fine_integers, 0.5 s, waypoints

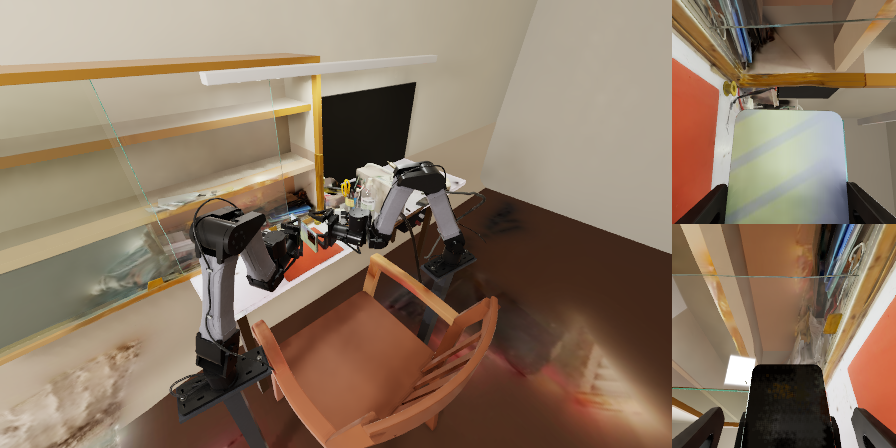R 309 -2 126, 84 55 -1, -1 -2 -100, 91. L 308 57 125, 71 -71 -3, 2 -2 100, 79. Camera -402 326 689, 70 -42 -58, -51 -86 0
30858,-212,12647,-14474,7732,-7766,9116,30807,5707,12481,15077,6247,6050,7883

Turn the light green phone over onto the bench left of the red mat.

26700,2758,12253,-14761,6956,-6994,9158,30835,5730,12466,15084,6245,6044,6548
